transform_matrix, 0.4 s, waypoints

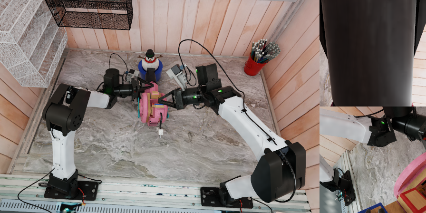R 288 -33 248, 4 92 -39, 67 -31 -67, 7. L 437 24 98, 22 -96 -18, 4 -17 98, 60. Camera -91 -30 853, 50 1 -86, 4 -100 2
right matrix: 0.737 0.674 0.042 0.288 0.235 -0.314 0.920 -0.033 0.634 -0.668 -0.390 0.248; gripper: 0.007
left matrix: 0.974 0.040 0.223 0.437 0.226 -0.173 -0.959 0.024 0.000 0.984 -0.177 0.098; gripper: 0.060

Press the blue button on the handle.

right matrix: 0.776 0.631 0.023 0.262 0.248 -0.338 0.908 -0.033 0.580 -0.699 -0.418 0.230
left matrix: 0.975 0.042 0.220 0.437 0.224 -0.173 -0.959 0.025 -0.003 0.984 -0.178 0.098; gripper: 0.047
